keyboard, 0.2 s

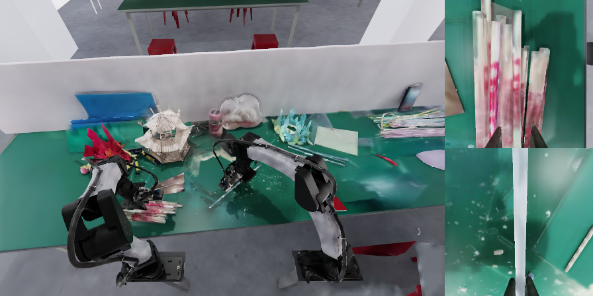R 73 761 436, 0 100 1, -67 -1 75, 6. L -310 751 321, 23 97 -6, -5 -5 -100, 21. Camera 825, -1 78 63, 100 1 0

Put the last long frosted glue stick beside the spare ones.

R> f1 x5
